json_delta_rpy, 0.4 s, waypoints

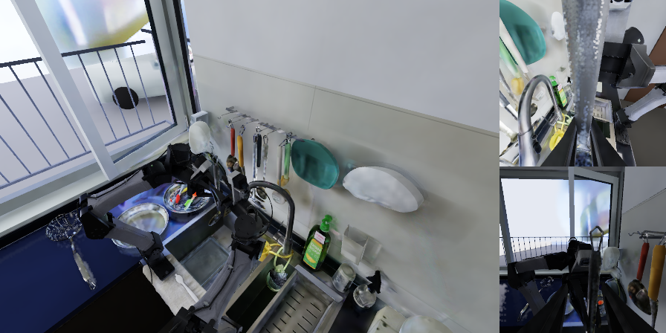R 212 -13 503, 4 96 28, 100 -4 0, 50. L 225 15 433, 23 -96 -17, -97 -24 5, 17. Camera -95 -428 984, 57 52 -63, 67 -74 -1

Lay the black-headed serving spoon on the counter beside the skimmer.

{"right": {"rotation": {"roll": 0.1, "pitch": 0.2, "yaw": -0.1}}, "left": {"position": {"x": 18.8, "y": 98.2, "z": 30.0}, "rotation": {"roll": 1.4, "pitch": 0.1, "yaw": 26.4}, "grip": 0.00}}
